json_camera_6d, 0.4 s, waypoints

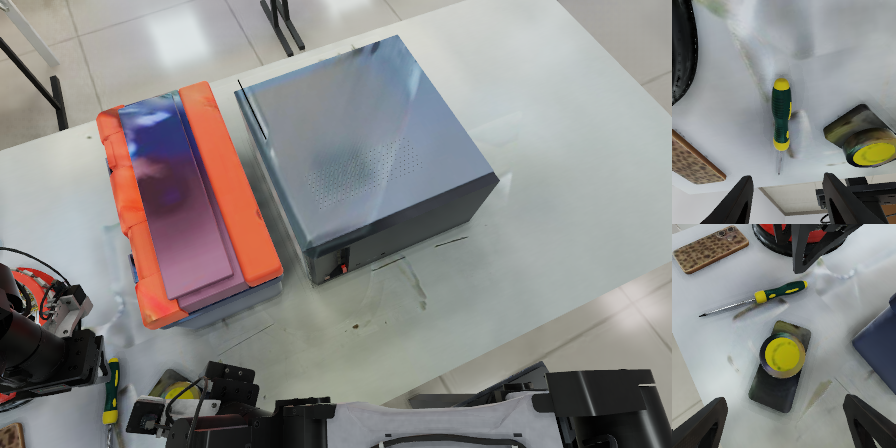R -192 259 527, -70 16 69, 17 -91 38, 87. L -372 230 571, 5 60 80, 98 -19 8, 53. Camera 713, 0 -41 -91
{"right": {"position": [-0.192, 0.259, 0.527], "rotation": [-0.691, -0.387, -0.611, 0.173, -0.909, 0.380], "gripper": 0.087}, "left": {"position": [-0.372, 0.230, 0.571], "rotation": [-0.201, -0.774, 0.600, 0.978, -0.191, 0.082], "gripper": 0.053}}

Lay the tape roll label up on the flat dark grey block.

{"right": {"position": [-0.195, 0.258, 0.521], "rotation": [-0.678, -0.399, -0.618, 0.171, -0.903, 0.395], "gripper": 0.088}, "left": {"position": [-0.372, 0.230, 0.571], "rotation": [-0.201, -0.774, 0.600, 0.978, -0.190, 0.083], "gripper": 0.054}}
